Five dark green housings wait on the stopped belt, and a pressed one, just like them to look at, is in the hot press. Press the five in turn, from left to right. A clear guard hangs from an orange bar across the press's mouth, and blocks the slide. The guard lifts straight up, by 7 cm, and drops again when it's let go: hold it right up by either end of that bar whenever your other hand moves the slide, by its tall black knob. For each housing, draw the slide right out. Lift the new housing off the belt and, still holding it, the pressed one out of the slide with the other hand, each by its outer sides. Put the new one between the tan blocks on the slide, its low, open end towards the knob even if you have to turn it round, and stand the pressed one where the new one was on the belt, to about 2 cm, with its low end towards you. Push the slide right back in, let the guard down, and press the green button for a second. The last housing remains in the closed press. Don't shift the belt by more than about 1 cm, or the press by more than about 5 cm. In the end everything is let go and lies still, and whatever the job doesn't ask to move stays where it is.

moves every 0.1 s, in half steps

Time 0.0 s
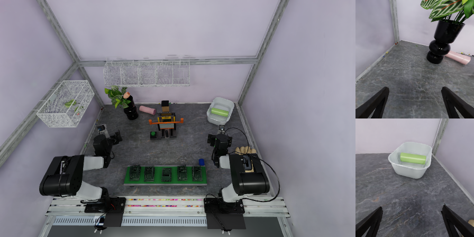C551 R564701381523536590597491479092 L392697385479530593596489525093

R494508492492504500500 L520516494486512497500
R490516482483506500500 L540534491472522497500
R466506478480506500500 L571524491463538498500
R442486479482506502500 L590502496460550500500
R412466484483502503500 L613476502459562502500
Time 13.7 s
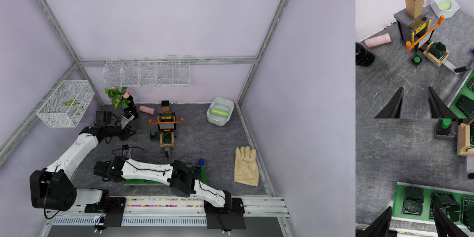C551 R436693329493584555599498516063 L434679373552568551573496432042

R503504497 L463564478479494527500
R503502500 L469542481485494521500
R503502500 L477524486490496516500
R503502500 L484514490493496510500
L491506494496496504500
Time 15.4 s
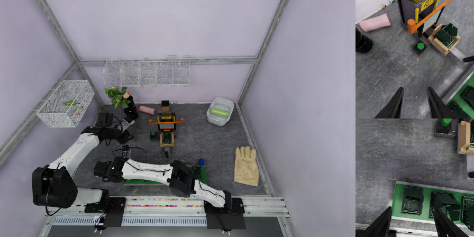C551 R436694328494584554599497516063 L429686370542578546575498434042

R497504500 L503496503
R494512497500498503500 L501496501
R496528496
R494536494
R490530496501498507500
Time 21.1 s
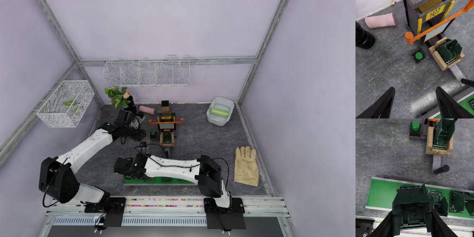C551 R464684329496584554599496515046 L447685375523583551590502456072

R650484549499500507490 L623532529485410510500
R657492548497496506490 L620538520485412510500
R657498545499494504490 L605538519489422506500
R655502545497492503490 L592536518492432503500
R642502544497492503490 L557532511496450504500
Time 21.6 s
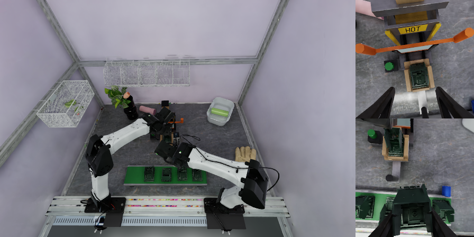C551 R498682338497584554599497510046 L478689380506587549599500489072

R632502543497492503490 L530526510499464504500
R609504537499492501490 L499522501500476508500
R594506533499492501490 L489520500502484510500
R557506522500492500490 L487528502502488510500
R533508515501494501490 L489538503502492510500
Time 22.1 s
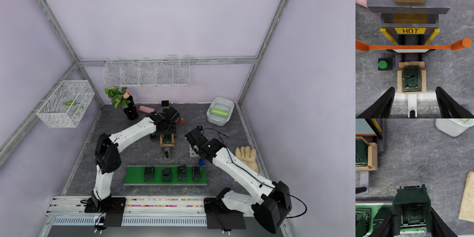C551 R527682347502584554600496503046 L483690382501587549600497503072

R504506507500490503490 L490554502502494510500
R493506504500492506490 L490572502502494510500
R490504504500494506490 L490580499503494511500
R489502503500494506490 L493578501504496510500
R489502503500496506490 L493568504504496510500
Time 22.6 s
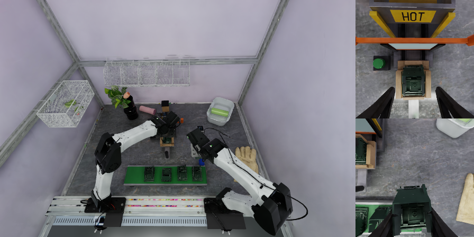C551 R527682347501584554600496505046 L482698381500588548600498504072

R489502503500496506490 L493560504503496508500
R492502503 L493548504503496508500
R496504501 L493540501504496510500
L492534500503496511500
L490532499502496510500
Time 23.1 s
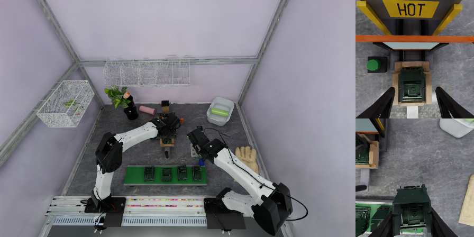C551 R526683347498585553600498507046 L482702382501587549600497504072

L487532499500496511500
L487532499500496511500
L489528497500496511500
L491518497500498508500
L497504497
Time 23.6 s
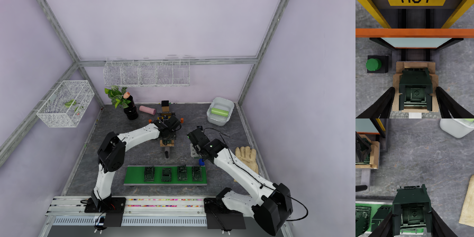C551 R526682347498584553600498507046 L481706382496587548600502506072

hold
hold
hold
L499498499500500500460
L500498497500500500460
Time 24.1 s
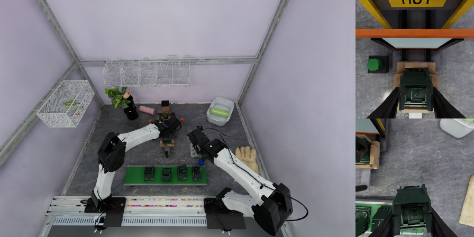C551 R526682347498584553600498507046 L481706382495587549600502506054

L500498497500500500460
L499498499500500500460
L499498499500500500460
L499498499500500500460
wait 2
L497486497
L496472496499500501490
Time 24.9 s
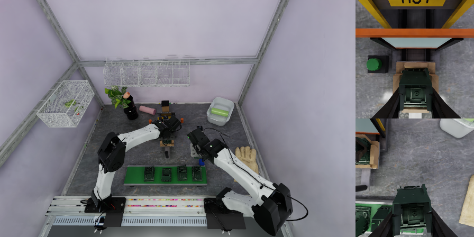C551 R526682347498584554600498507046 L481706382495587549600502506046

L494444494
L494416494
L490392490
L483382483
R499498501 L463394455504500496490
